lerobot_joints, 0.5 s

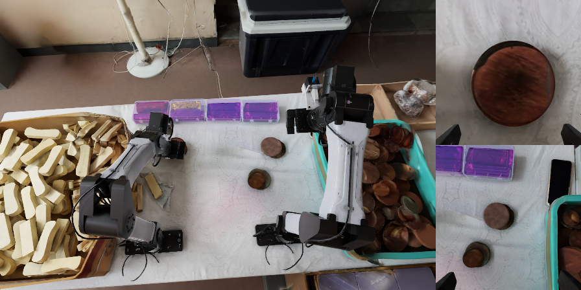R joints -13 77 97 -84 -5 -11, 275 -277 292, 44 -1 -90, -1 -100 0, 95. L joints -10 88 56 -38 0 -1, 325 173 69, 32 -6 -95, -15 -99 1, 95. Camera -86 -7 872, 47 -1 -88, -6 -100 -2
{"right_j1.pos": -13.1, "right_j2.pos": 77.2, "right_j3.pos": 96.8, "right_j4.pos": -84.1, "right_j5.pos": -5.2, "right_j6.pos": -11.2, "right_grip.pos": 100, "left_j1.pos": -9.8, "left_j2.pos": 88.1, "left_j3.pos": 55.6, "left_j4.pos": -38.4, "left_j5.pos": 0.4, "left_j6.pos": -1.2, "left_grip.pos": 100}

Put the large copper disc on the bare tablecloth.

{"right_j1.pos": -13.1, "right_j2.pos": 77.2, "right_j3.pos": 96.8, "right_j4.pos": -84.1, "right_j5.pos": -5.2, "right_j6.pos": -11.2, "right_grip.pos": 100, "left_j1.pos": -9.9, "left_j2.pos": 88.6, "left_j3.pos": 55.0, "left_j4.pos": -37.3, "left_j5.pos": 0.5, "left_j6.pos": -0.8, "left_grip.pos": 100}
